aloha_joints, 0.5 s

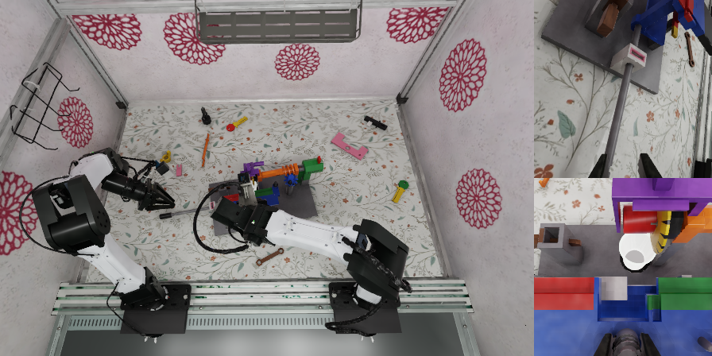R joints 65 102 72 -36 31 48, 249 30 126, 62 11 -77, 18 -98 1, 17. L joints 20 113 72 -80 42 83, 270 279 93, -13 -76 -64, -75 -35 56, 23. Camera -42 -35 905, 44 1 -90, -1 -100 -2
[0.343, 1.968, 1.262, -1.393, 0.734, 1.455, 0.25, 1.130, 1.779, 1.261, -0.622, 0.533, 0.838, 0.18]

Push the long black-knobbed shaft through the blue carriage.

[0.484, 1.811, 1.132, -1.370, 0.588, 1.097, 0.04, 1.130, 1.779, 1.261, -0.622, 0.533, 0.838, 0.00]
